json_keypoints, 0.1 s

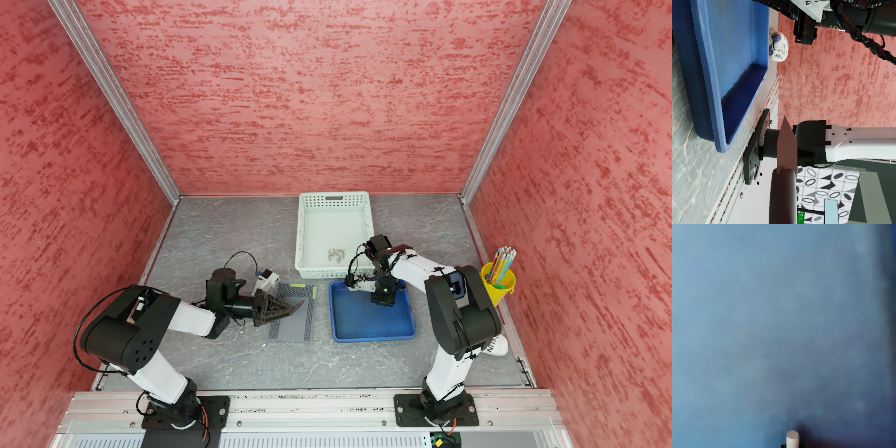R 295 -198 17, 7 2 -100, 97 -23 6, 4. L 218 65 103, -5 -99 -13, 2 -14 99, 9. Camera -133 -58 888, 64 -1 -77, -1 -100 0
{"right": {"points": [287.1, -200.8, 136.6, 283.5, -195.2, 16.2, 306.5, -200.5, 17.6]}, "left": {"points": [223.9, 184.2, 119.3, 218.5, 63.4, 117.7, 218.0, 67.4, 88.5]}}

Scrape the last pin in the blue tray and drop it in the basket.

{"right": {"points": [277.5, -188.3, 176.2, 274.6, -178.9, 56.2, 294.0, -183.9, 57.0]}, "left": {"points": [224.0, 184.3, 119.2, 218.4, 64.1, 113.0, 218.1, 66.8, 93.2]}}
